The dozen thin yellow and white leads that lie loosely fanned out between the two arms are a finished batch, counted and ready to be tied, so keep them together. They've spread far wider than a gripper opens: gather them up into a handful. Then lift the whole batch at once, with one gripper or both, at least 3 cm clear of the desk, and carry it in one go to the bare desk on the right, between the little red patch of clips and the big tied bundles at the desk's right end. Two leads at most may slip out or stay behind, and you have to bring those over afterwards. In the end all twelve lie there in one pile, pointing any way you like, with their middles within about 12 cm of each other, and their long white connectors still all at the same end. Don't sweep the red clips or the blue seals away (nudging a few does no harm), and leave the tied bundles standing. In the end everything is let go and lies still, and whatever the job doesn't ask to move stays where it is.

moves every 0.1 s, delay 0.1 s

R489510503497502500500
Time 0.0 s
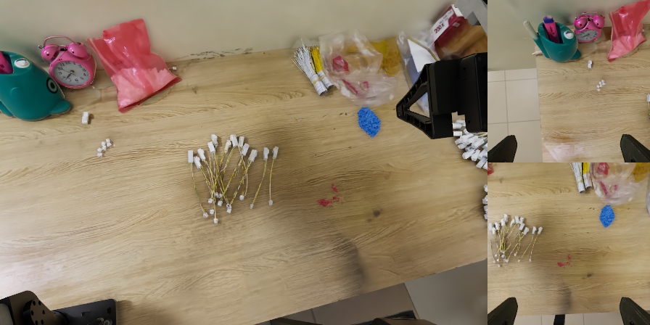C564 R564565302492589545599500517093 L417566308492589545599501517092

R478519505494504500500
R472526507492506500500
R473530508491509500500
R473530509492510499500
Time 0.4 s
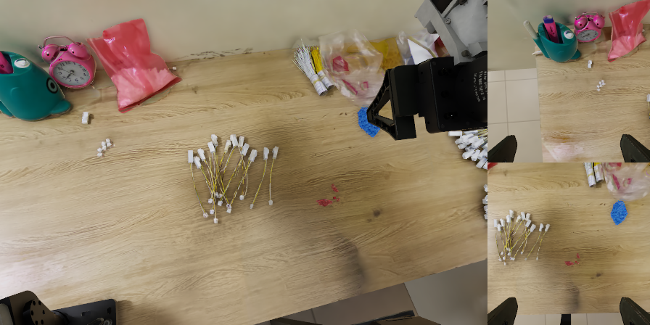C564 R556570303492591540598501518093 L417566308492589545599501517092

R475529508492510499500
R474530508492511499500
R474531508492511499500
R474530508493510500500
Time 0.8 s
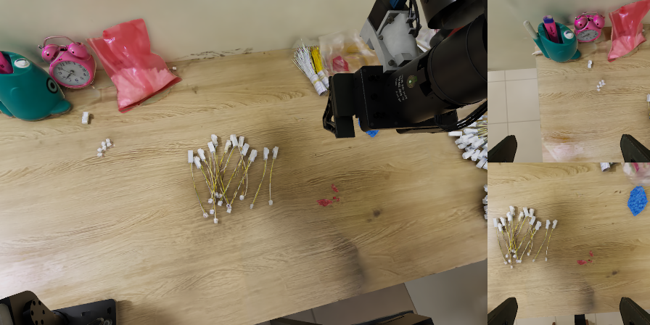C564 R546580306495595531599502511093 L417566308492589545599501517092

R474531507492510500500
R474531507492510499500
R474531507492509499500
R474532507493509499500
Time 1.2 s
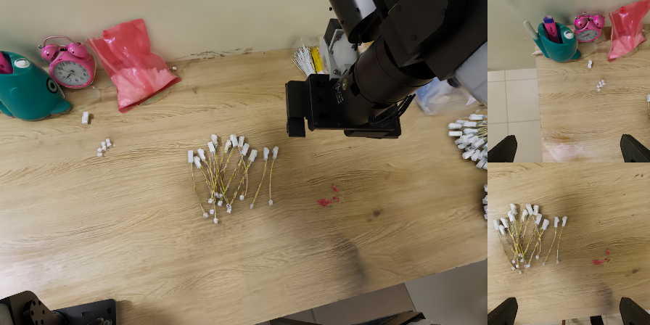C564 R536590308497598522600502504093 L417566308492589545599501517092

R474533507493509499500
R475532506493509499500
R476534506492509499500
R476533506493508500500
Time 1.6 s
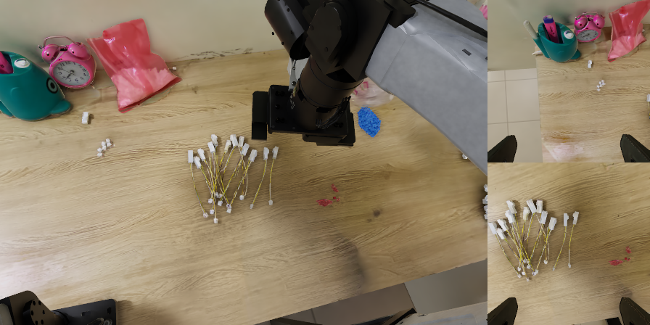C564 R528601310500599513600500497093 L417566308492589545599501517092

R476530506494508501500
R481519505496506502500
R485516504497505502500
R487513505499504503500
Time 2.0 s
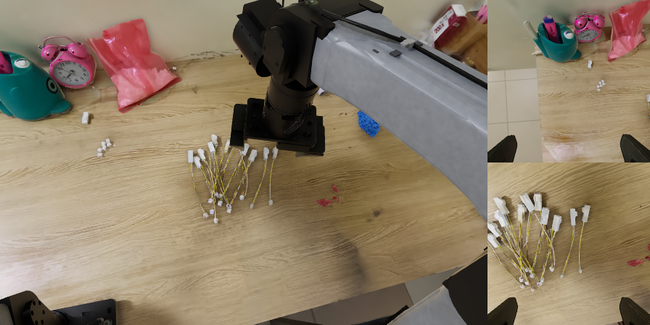C564 R523611310503600504599498490093 L417566308492589545599501517092

R487514505498503502500
R489515502497502501500
R490514502497502501500
R490510503
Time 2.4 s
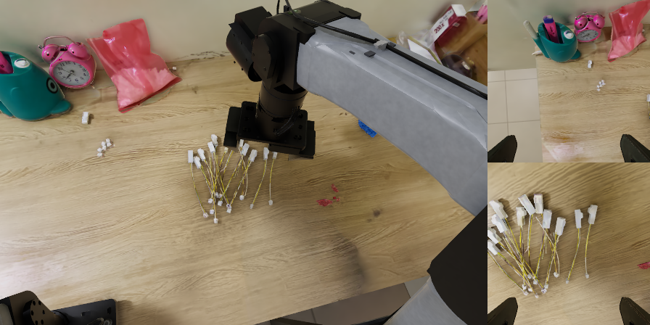C564 R521616311502600501599498487093 L417566308492589545599501517092

R491509502499502502500
R491509502
R492511501498501501500
R493511500
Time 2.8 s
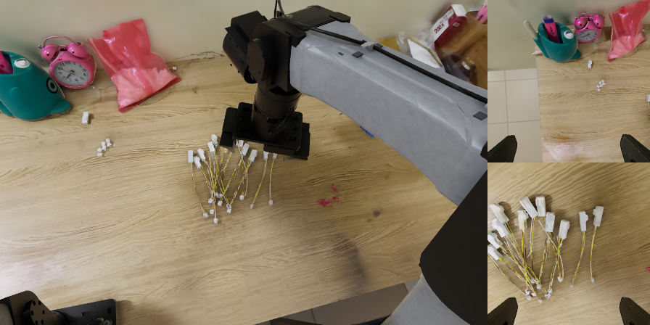C564 R520618312501600501599499485093 L417566308492589545599501517092

R494508500
R494504500
R495503500
R495503500
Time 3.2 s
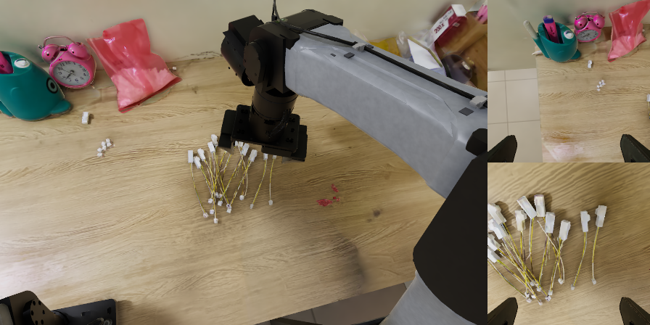C564 R519620312502600499599498484093 L417566308492589545599501517092

R495503500
R496503500
R498502500
hold
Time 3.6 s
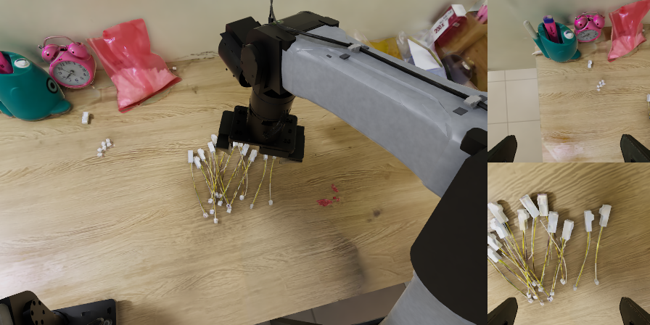C564 R518620312501600499599499484093 L417566308492589545599501517092

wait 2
R502513499500502500500
R505526498
R509536494498503499500
R510535492497503498500
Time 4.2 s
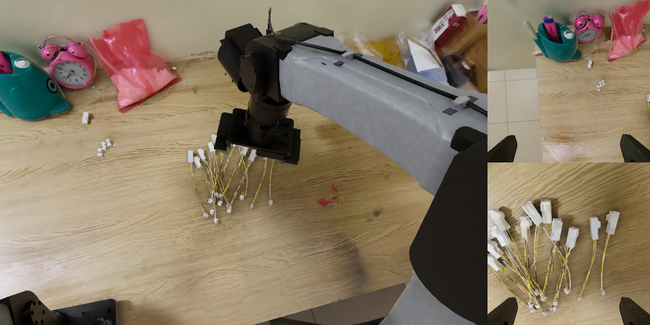C564 R518625313499600501599501484093 L417566308492589545599501517092

R509528494497503498500
R507523495497502499500
R506519496
R506517496
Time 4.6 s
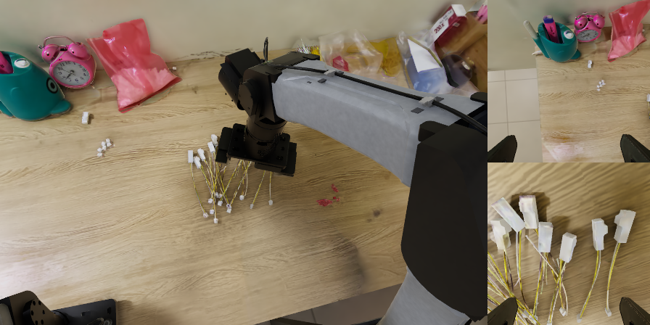C564 R518634312500600500598500482093 L417566308492589545599501517092

R507515496
R506513497
R506512497
R506512497
